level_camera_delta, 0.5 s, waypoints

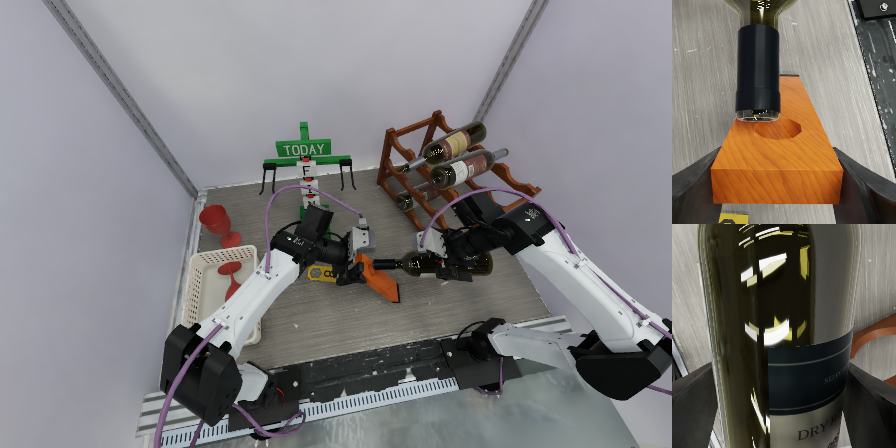R 275 620 275, -39 92 9, 0 -10 100, 74. L 69 622 264, 88 46 -3, -2 -3 -100, 62. Camera 824, 0 84 54, 100 1 0

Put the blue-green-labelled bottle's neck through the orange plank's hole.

R500500500500500500485 L502496511502496500478
